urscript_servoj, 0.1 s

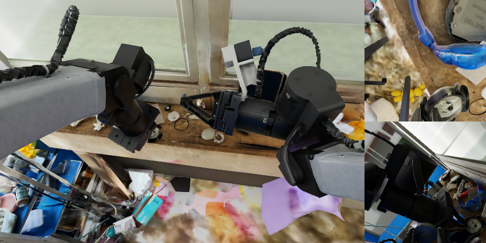R joints 28 99 37 60 -53 49, 295 80 185, 16 99 -3, 62 -12 -78, 24. L joints -8 90 52 -45 -1 -77, 280 192 42, 13 -1 -99, 92 -37 12, 12. Camera 64 22 536, 47 16 -87, 17 -98 -9
servoj([0.4937, 1.7356, 0.6510, 1.0412, -0.9213, 0.8510]) # right
rq_move(188) # right
servoj([-0.1409, 1.5772, 0.9136, -0.7804, -0.0115, -1.3367]) # left
rq_move(221) # left

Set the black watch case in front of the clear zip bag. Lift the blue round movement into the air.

servoj([0.4913, 1.7551, 0.6520, 1.2752, -0.8821, 0.9820]) # right
rq_move(203) # right
servoj([-0.1436, 1.5626, 0.9243, -0.7734, -0.0205, -1.3315]) # left
rq_move(237) # left
